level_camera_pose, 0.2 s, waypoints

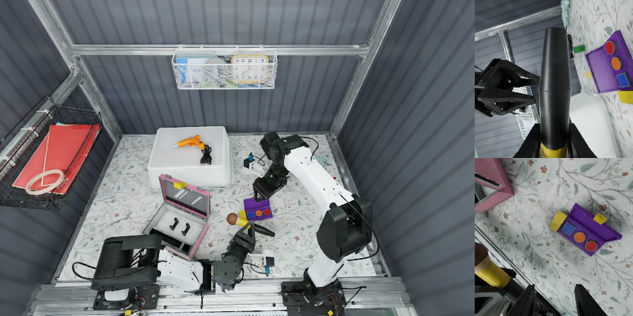R 79 684 399, -31 95 -9, 69 28 67, 38. L 35 720 305, 40 6 91, -28 96 6, 24. Camera 867, -1 77 64, 100 1 0
R520671350469595491569528567038 L509680326540506591472596506024

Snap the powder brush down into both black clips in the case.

R519678357481598497585518550039 L508679326539511591480598496000
